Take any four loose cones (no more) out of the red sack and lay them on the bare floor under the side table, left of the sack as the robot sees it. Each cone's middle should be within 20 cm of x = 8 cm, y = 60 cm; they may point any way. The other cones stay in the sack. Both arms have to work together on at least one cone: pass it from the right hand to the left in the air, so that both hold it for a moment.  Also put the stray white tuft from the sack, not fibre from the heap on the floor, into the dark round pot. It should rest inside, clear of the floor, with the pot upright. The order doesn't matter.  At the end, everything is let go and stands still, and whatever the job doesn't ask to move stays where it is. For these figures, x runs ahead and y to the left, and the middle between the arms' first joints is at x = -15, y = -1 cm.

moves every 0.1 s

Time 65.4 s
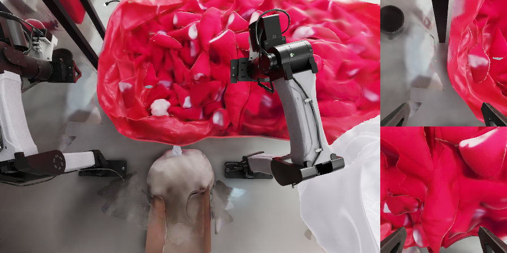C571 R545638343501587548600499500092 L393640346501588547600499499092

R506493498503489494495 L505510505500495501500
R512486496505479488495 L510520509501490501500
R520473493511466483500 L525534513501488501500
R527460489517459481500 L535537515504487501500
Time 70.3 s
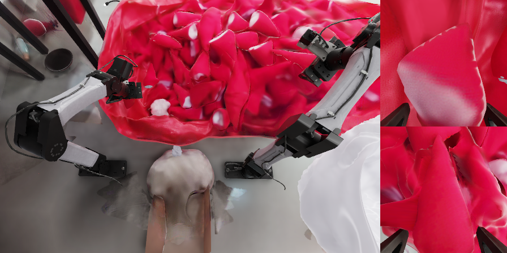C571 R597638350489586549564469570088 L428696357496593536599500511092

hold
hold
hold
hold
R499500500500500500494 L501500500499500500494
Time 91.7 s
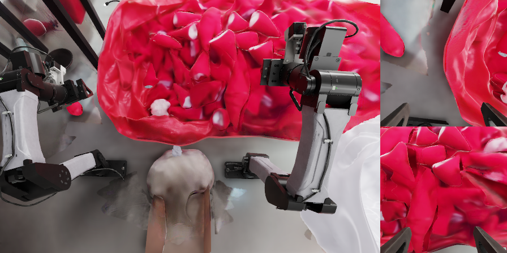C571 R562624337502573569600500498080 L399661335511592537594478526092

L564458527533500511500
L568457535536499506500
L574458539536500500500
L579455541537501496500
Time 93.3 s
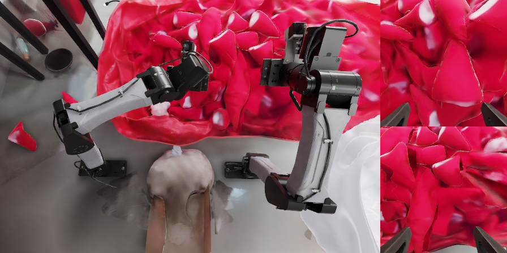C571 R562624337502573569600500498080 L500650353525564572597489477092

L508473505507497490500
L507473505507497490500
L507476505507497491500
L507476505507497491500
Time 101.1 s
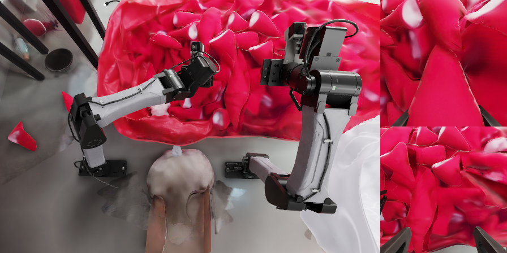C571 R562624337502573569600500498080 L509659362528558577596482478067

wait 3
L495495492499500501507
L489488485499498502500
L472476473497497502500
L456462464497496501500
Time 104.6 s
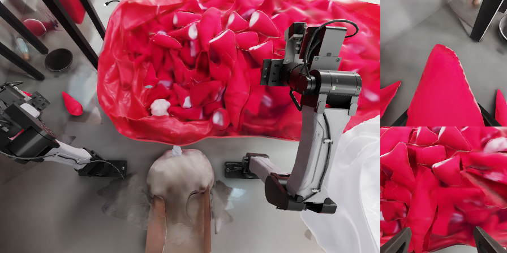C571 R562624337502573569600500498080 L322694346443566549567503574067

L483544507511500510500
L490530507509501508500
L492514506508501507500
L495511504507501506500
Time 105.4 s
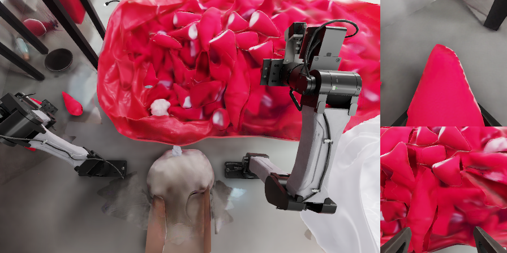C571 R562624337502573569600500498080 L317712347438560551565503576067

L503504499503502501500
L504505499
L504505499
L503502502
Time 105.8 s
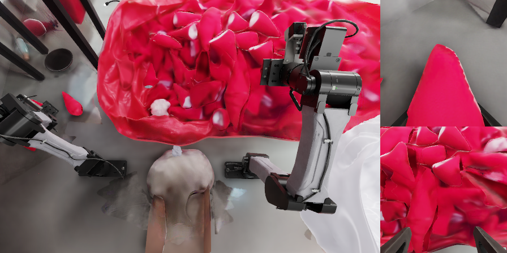C571 R562624337502573569600500498080 L318713345438560551565503576067

L502498503
L501498503
L502500502
hold
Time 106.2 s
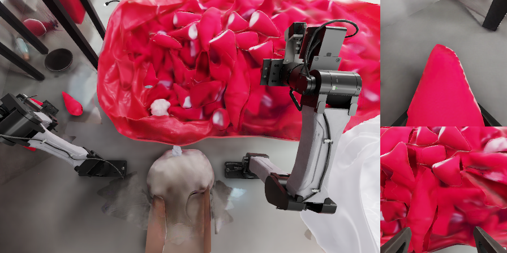C571 R562624337502573569600500498080 L318713346438558553566502575067

hold
hold
hold
hold
L500501499499500499525
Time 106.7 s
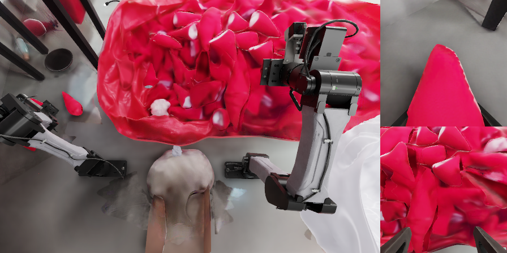C571 R562624337502573569600500498080 L318713346438558553566501575073

L500501499499500499525
L501502499499500499514
L502503498498500498500
L507499494497500497500
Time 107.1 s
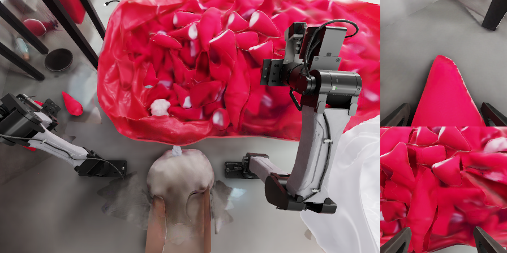C571 R562624337502573569600500498080 L318713346438558553566501575092

L512494490496500495500
L522479483495500494500
L528461478495501494500
L541451477494504493500
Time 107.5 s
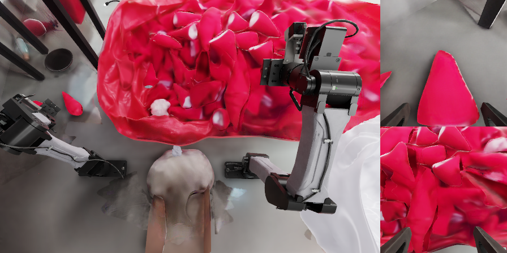C571 R562624337502573569600500498080 L322708343440562551566501575092

L553453477491507491500
L572466477487511486500
L585478478483514483500
L591481479482516482500
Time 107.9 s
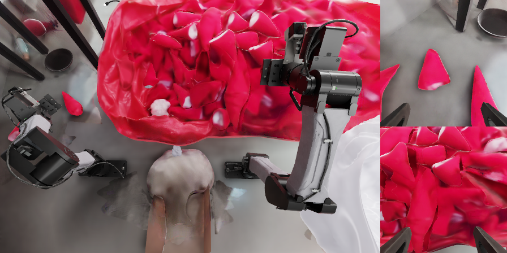C571 R562624337502573569600500498080 L337689339446565554571501570092

L588476478482515483500
L584469479484514485500
L582466479484512486500
L582470483484512486500
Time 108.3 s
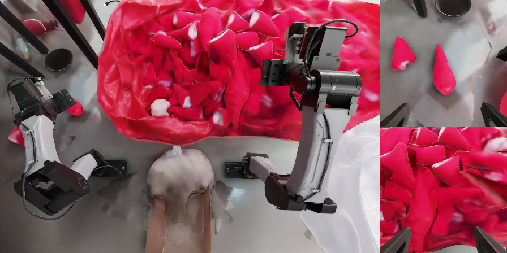C571 R562624337502573569600500498080 L367676339470577557586497550092

L581472486484511486500
L581478494483513487500
L580482501483514487500
L577492512481516488500
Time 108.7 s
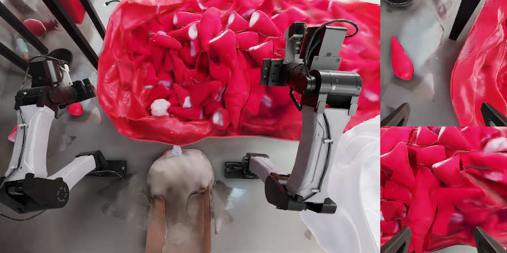C571 R562624337502573569600500498080 L396667345494585552595489529092

L574498520481517488500
L570504527481517489500
L569504532483517489500
L566508536485514491500
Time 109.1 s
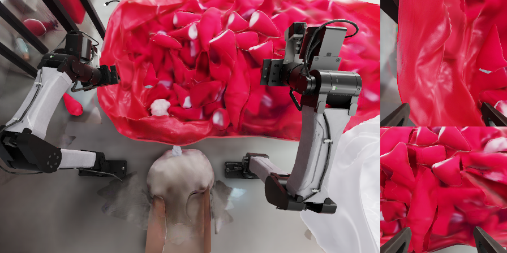C571 R562624337502573569600500498080 L419670359512592536598483511092

L564511537487511493500
L561517536490507496500
L558521534493503498500
L547520524494502500500
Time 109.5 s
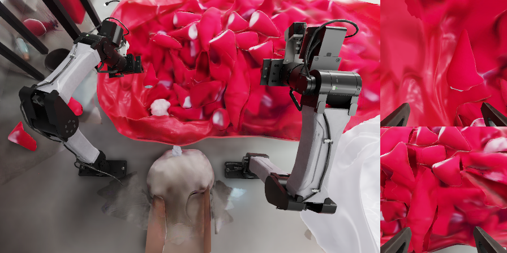C571 R562624337502573569600500498080 L437677372519595526598480503092

L537517519497501500500
L521505512
L509497506
L504492503
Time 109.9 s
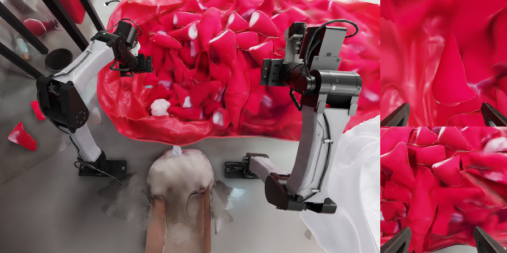C571 R562624337502573569600500498080 L445683377519596522598480502092

L502491502
L502492501
L502492501
L501494499
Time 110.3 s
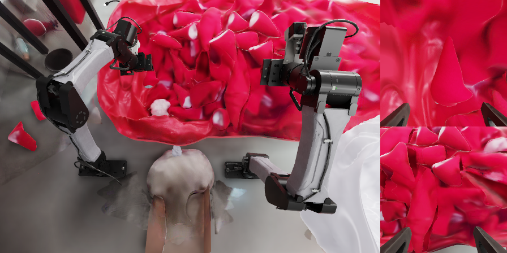C571 R562624337502573569600500498080 L446682378520595524598479502092

L500497498
L499501496
L498501496
L498501496
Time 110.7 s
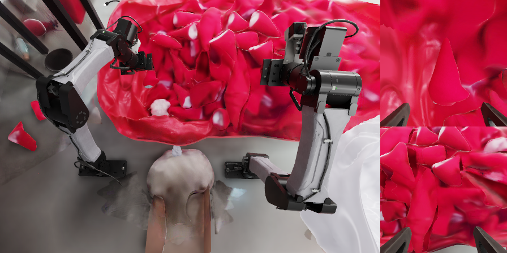C571 R562624337502573569600500498080 L447681378521595525598478502092

L498501496
L498502497
L498502498
L498501499
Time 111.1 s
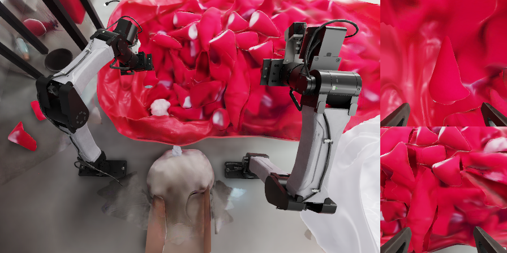C571 R562624337502573569600500498080 L447681377520595524598479502092

hold
L503512503
L507522507502500500500
L508530507
L508536508
L507531510501500499500
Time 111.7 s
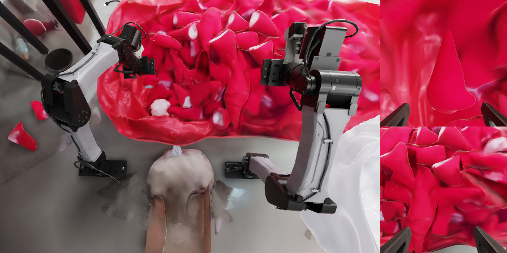C571 R562624337502573569600500498080 L448688377519596521598480502092

L506524511
L506519511503500499500
L505517509503500499500
L505517507
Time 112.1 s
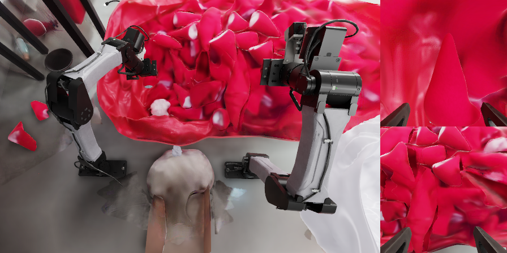C571 R562624337502573569600500498080 L449693378519596522598480502092

L504518507
L503517506
L503516506
L503515505
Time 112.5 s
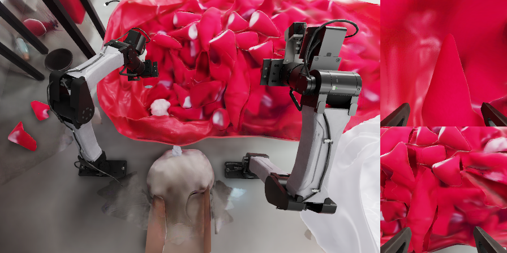C571 R562624337502573569600500498080 L449695379519596522598480502092

L503515505
L503513504
L502511504
L502509504
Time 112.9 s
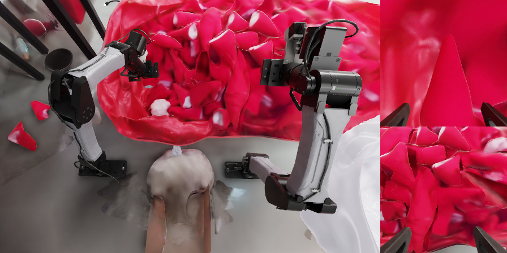C571 R562624337502573569600500498080 L450697379519596522598480502092

L502509504
L501509503
L501509503
L501508503
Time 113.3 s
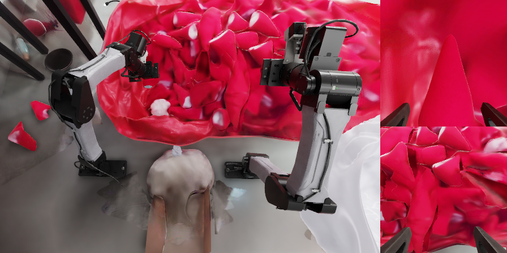C571 R562624337502573569600500498080 L450698380519595523598480502092

L501504503
L501501502
hold
hold
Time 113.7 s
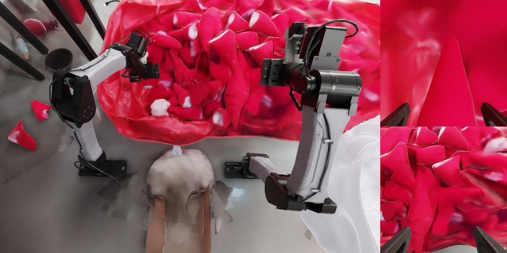C571 R562624337502573569600500498080 L450699380519595523598480502092

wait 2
L500499501500500500494
L500499501500500500494
L500499501500500500489
L500499501500500500489
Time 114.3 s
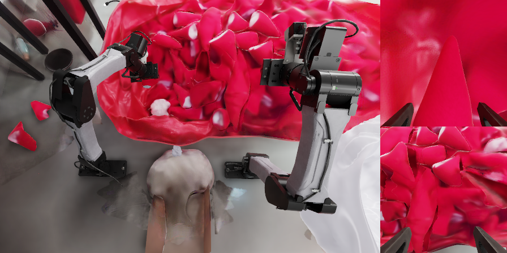C571 R562624337502573569600500498080 L450699380519595523598479503080

L500499501500500500489
L500499500499500500489
L500499500499500500489
L500499500499500500489
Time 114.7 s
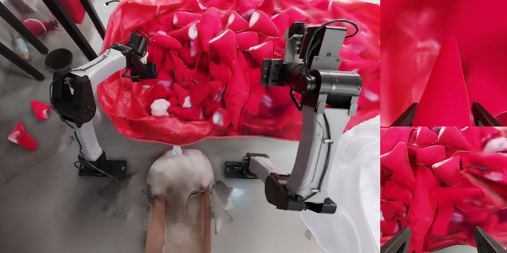C571 R562624337502573569600500498080 L450700380519595523598479503068

L500498500500500500489
L500498500500500500494
L500498499500500500494
L500498499500500500494
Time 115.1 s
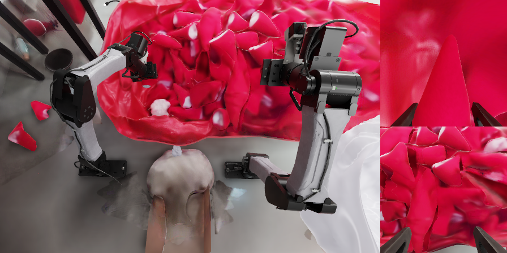C571 R562624337502573569600500498080 L450700380519595523598479503068

L500498499500500500504
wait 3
L496488494499500501507
L492477490499499502500
L488452485501499503500
L484430482504498503500
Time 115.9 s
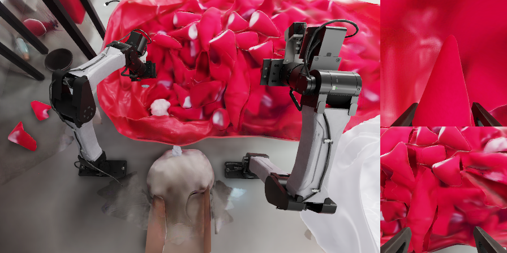C571 R562624337502573569600500498080 L449695379517596521598482504068

L474413475508496502500
L465409469510494502500
L449429457507491503500
L436452450504489505500
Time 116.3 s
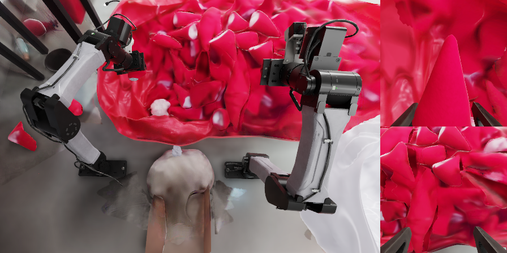C571 R562624337502573569600500498080 L441669371516593534598481505068

L425475444500487506500
L423490438497487507500
L426495438497489507500
L428495439497490507500
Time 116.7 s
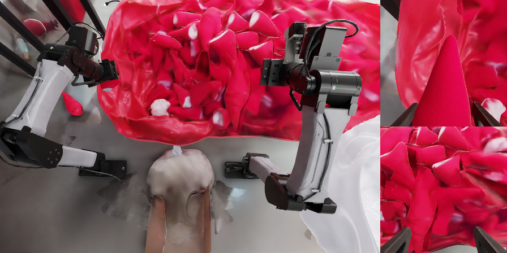C571 R562624337502573569600500498080 L417663355506593536597485522068

L429499442497490507500
L429503443497490507500
L429512445495488507500
L429518448495487507500
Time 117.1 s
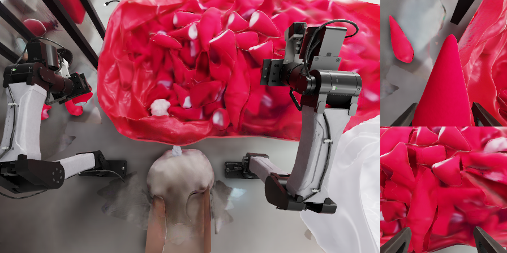C571 R562624337502573569600500498080 L392663339494594535591491540068

L430527453493485507500
L431534456492484506500
L432540463492483506500
L430543470494481508500
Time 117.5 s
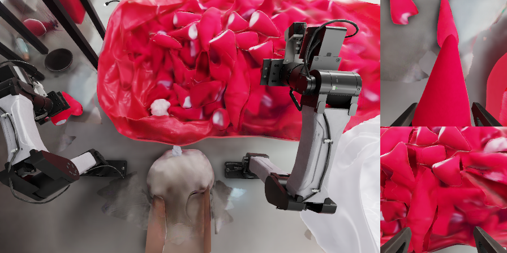C571 R562624337502573569600500498080 L369673324484596521578499562068

L434552481496484508500
L437561487497486508500
L452569494500491507500
L464572499502495506500
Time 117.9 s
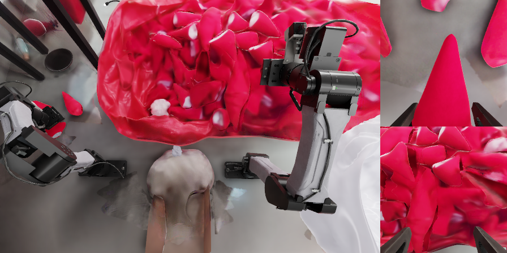C571 R562624337502573569600500498080 L354694317481598510567506574068

L477558502503499505500
L483543504503500505500
L487528504503501505500
L492523501502501503500
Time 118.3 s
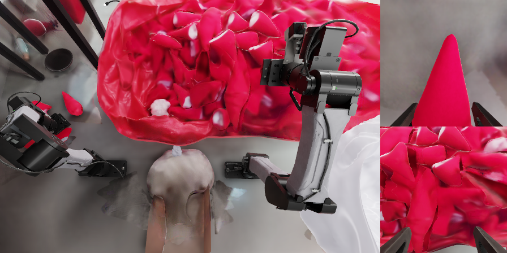C571 R562624337502573569600500498080 L352708317481598509566506575069

L496516498
L497510497
L498506497
L499506497
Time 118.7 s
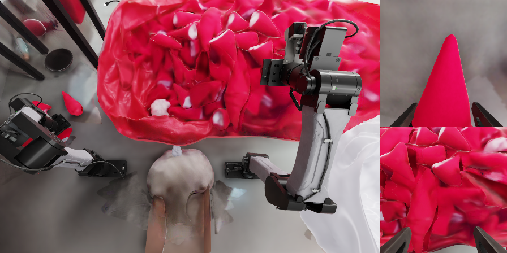C571 R562624337502573569600500498080 L350710317480597510566506575069

L500506496
L501506496
L501505497
L500502499
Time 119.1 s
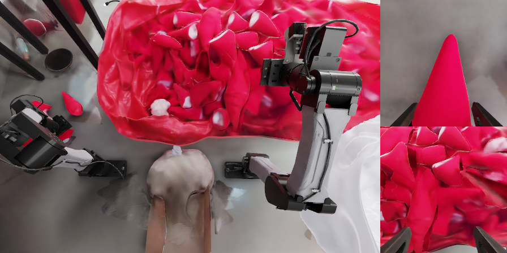C571 R562624337502573569600500498080 L351712316479597510566507575069

hold
hold
hold
hold
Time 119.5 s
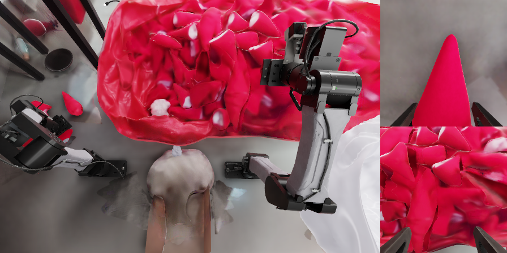C571 R562624337502573569600500498080 L350712316479597510566507575069

hold
L501500500500500500524
L501500499500499500524
L503500498499499499514
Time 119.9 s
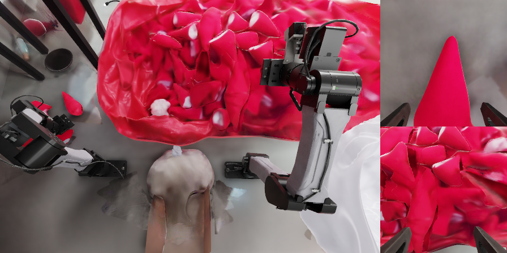C571 R562624337502573569600500498080 L350712316479597510566507575091

L504500497
L508488494498499497500
L513476490496499495500
L517449491497500496500
L519425494499501497500
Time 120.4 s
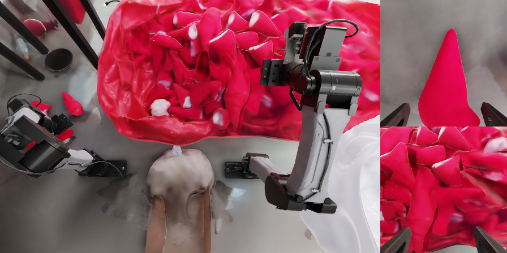C571 R562624337502573569600500498080 L352704315480598509566507575092

L533419505502508499500
L550426512504515499500
L569443518504521498500
L573451520504523498500
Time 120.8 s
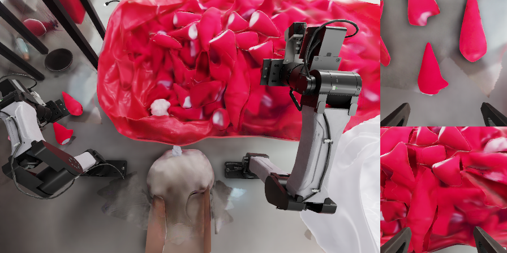C571 R562624337502573569600500498080 L364681323477595521579506561092

L575456520504522499500
L575457520505521499500
L577464515504519499500
L577468510503517499500
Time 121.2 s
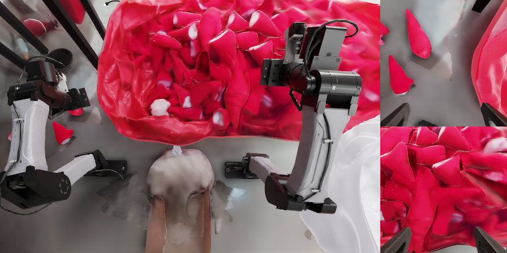C571 R562624337502573569600500498080 L390670333487593533595502531092

L580477504500515499500
L581482501499514498500
L581492498496512498500
L581497497495511498500
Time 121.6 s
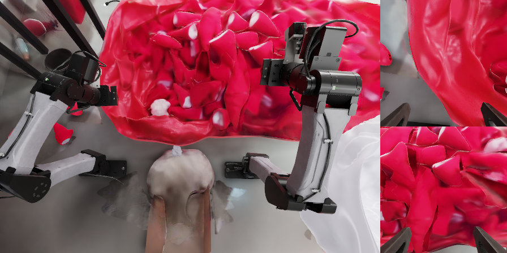C571 R562624337502573569600500498080 L420666335499594535600500504092

L581501498496509499500
L581503500498507498500
L578511501499503499500
L578516503502500498500
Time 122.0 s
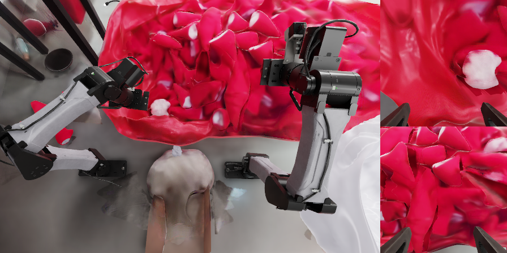C571 R562624337502573569600500498080 L447671333503596528599500489092

L565516504503499499500
L553514503503500499500
L531503506503498499500
L517496507504497498500
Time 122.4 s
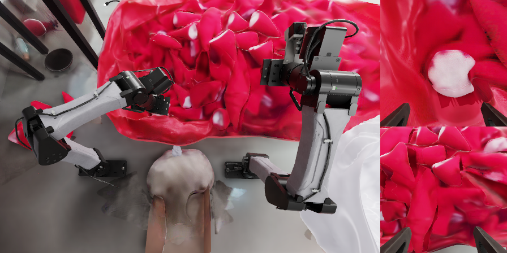C571 R562624337502573569600500498080 L462678332503597526599501485092

L508492506504497498500
L506492505504497499500
L505492504504498499500
L505492504503498499500
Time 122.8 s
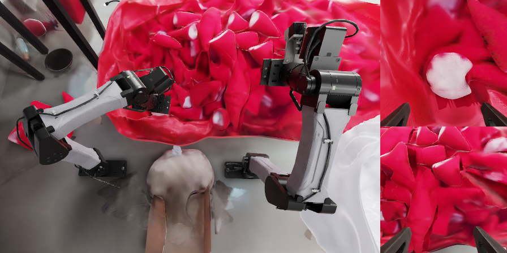C571 R562624337502573569600500498080 L463677333503596528599500487092

L504494503
L502497502
hold
L499502499
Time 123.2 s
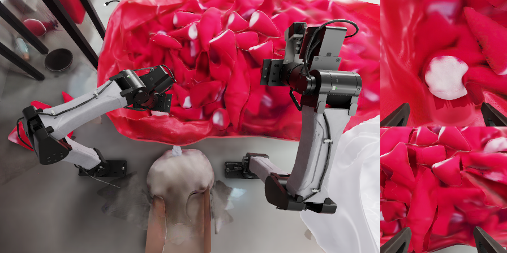C571 R562624337502573569600500498080 L464676334504595530599500488092

hold
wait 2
L502511503501501500500
L505522507501502499500
L504531509
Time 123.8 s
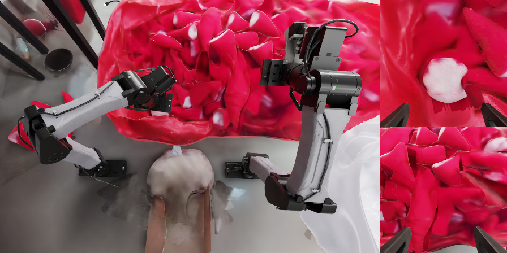C571 R562624337502573569600500498080 L465678334504595530599499488092

L502536509
L501530508
L501523508
L500518508501501499500
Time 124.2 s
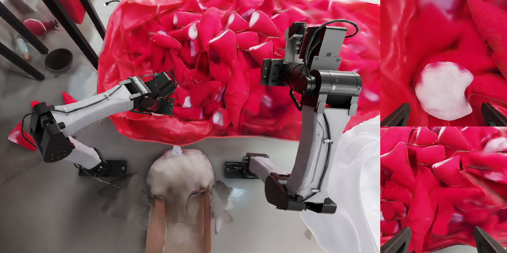C571 R562624337502573569600500498080 L465686336504595530599500488092

L500517507
L499517506
L497517505
L496516505
